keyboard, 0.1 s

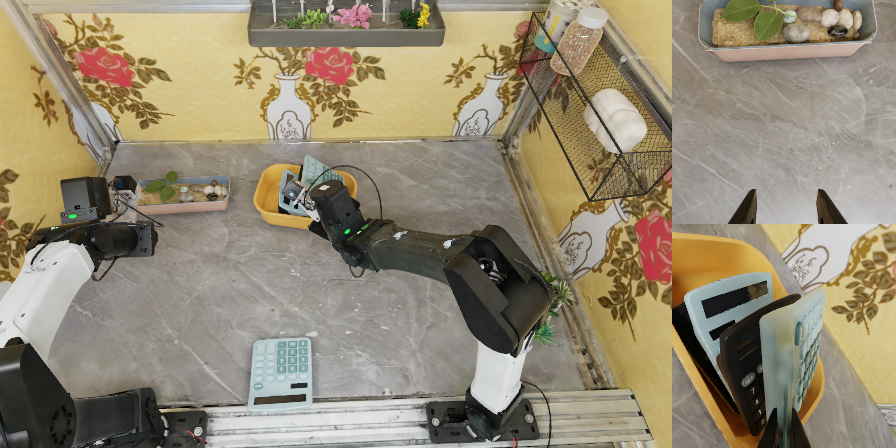R -11 693 539, -21 50 84, 56 -64 53, 7. L -375 680 431, -2 82 57, 100 -1 4, 37. Camera 829, 1 82 57, 100 -2 0

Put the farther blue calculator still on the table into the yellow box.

R> x7
